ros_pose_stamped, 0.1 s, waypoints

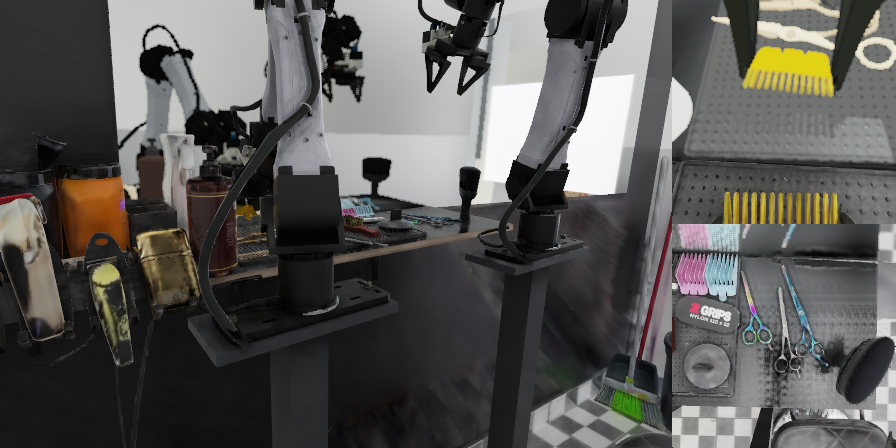R 270 -280 310, 44 -1 -90, -1 -100 1, 92. L 440 125 59, 78 9 -62, 3 -99 -11, 46. Camera -388 451 220, 81 -55 -22, -56 -83 1
right_pose: {position: {x: 0.2703, y: -0.2801, z: 0.3100}, orientation: {x: 0.974, y: -0.002, z: 0.226, w: 0.005}}
right_gripper: {position: 0.0918}
left_pose: {position: {x: 0.4399, y: 0.1255, z: 0.0589}, orientation: {x: -0.899, y: 0.011, z: -0.435, w: 0.054}}
left_gripper: {position: 0.0456}

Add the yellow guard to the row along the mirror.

right_pose: {position: {x: 0.2704, y: -0.2801, z: 0.3101}, orientation: {x: 0.974, y: -0.002, z: 0.226, w: 0.005}}
left_pose: {position: {x: 0.4482, y: 0.1242, z: 0.0511}, orientation: {x: -0.900, y: 0.010, z: -0.433, w: 0.051}}
left_gripper: {position: 0.0381}
